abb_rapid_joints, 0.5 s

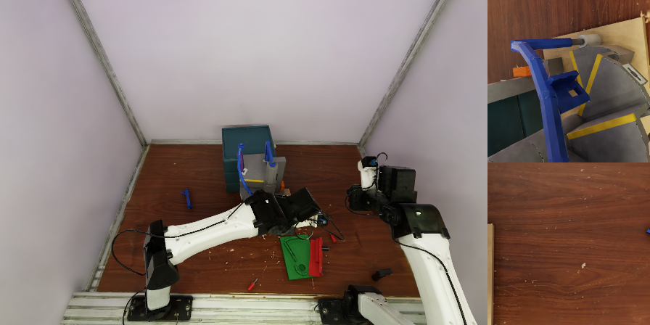R joints -1 56 68 -57 -1 -1, 281 -304 273, 71 1 -71, 1 -100 0, 27. L joints -70 107 108 -59 -28 38, 237 -91 234, 59 -26 -77, -78 6 -62, 9. Camera -110 35 874, 64 1 -77, 2 -100 0
T_ROB_R: MoveAbsJ [-1.2,55.8,67.8,-57.1,-0.6,-0.7], vmax, fine, tool0;
T_ROB_R: g_MoveTo 27.1;
T_ROB_L: MoveAbsJ [-70.0,106.9,107.8,-58.8,-27.5,38.3], vmax, fine, tool0;
T_ROB_L: g_MoveTo 9.2;

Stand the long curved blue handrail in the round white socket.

T_ROB_R: g_MoveTo 26.7;
T_ROB_L: MoveAbsJ [-70.0,105.2,103.7,-55.7,-27.4,38.2], vmax, fine, tool0;
T_ROB_L: g_MoveTo 0.0;
